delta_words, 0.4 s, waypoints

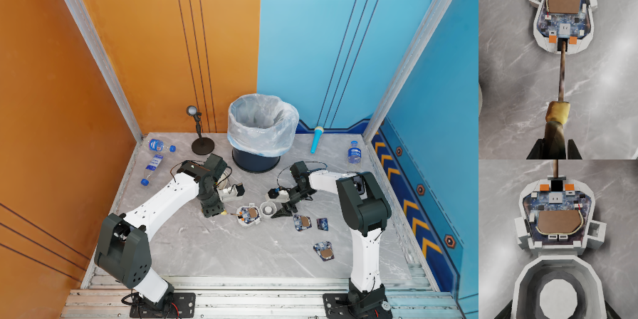R 117 867 453, -76 63 -18, -24 -2 97, 62. L -87 757 394, 17 98 9, 32 3 -95, 20. Camera 882, -1 77 63, 100 1 0

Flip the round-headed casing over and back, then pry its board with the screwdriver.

R right 14 down 26 near 4 tipright 6 close 41 L down 19 away 1 tipaway 0 close 19
